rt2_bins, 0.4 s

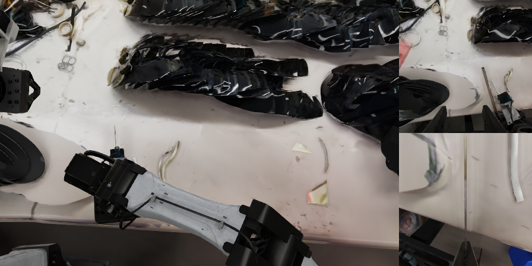R 145 187 50, -3 22 -98, 26 -94 -22, 2. L 284 335 309, 48 -3 -88, -1 -100 3, 45. Camera 10 -5 858, 39 5 -92, 12 -99 0

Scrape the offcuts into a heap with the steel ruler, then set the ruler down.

0 128 129 129 129 128 129 255 128 127 128 128 127 128 132
